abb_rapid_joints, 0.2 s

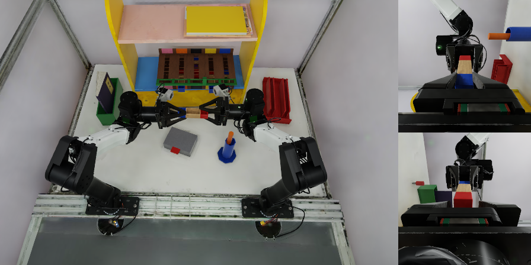R joints 19 88 45 43 -72 90, 288 -41 262, 0 100 0, -1 0 100, 45. L joints -20 86 42 46 69 -92, 270 30 262, 0 -100 0, 0 0 -100, 24. Camera -198 -24 969, 49 -1 -87, 1 -100 1
T_ROB_R: MoveAbsJ [18.8,87.8,45.3,42.7,-71.6,89.9], vmax, fine, tool0;
T_ROB_R: g_MoveTo 45.3;
T_ROB_L: MoveAbsJ [-20.3,86.2,42.0,45.6,69.3,-92.2], vmax, fine, tool0;
T_ROB_L: g_MoveTo 23.7;

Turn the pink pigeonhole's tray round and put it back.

T_ROB_R: MoveAbsJ [14.1,86.2,43.5,42.4,-76.4,90.4], vmax, fine, tool0;
T_ROB_R: g_MoveTo 45.9;
T_ROB_L: MoveAbsJ [-20.2,86.2,41.4,46.2,69.4,-92.7], vmax, fine, tool0;
T_ROB_L: g_MoveTo 18.7;
